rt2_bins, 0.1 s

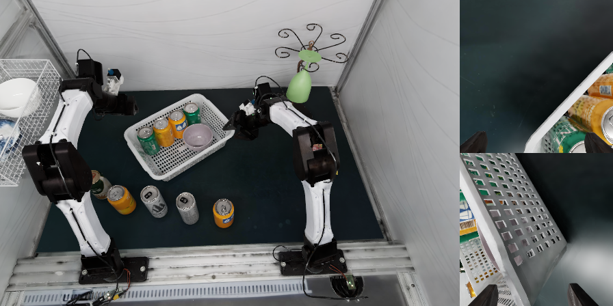R 452 -71 95, 11 73 -68, -11 -67 -74, 55. L 502 306 181, 49 -17 -86, -16 -98 10, 82. Camera -151 -40 892, 54 -2 -84, -4 -100 0

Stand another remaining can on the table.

0 128 130 127 128 128 128 94 128 128 128 128 128 128 16
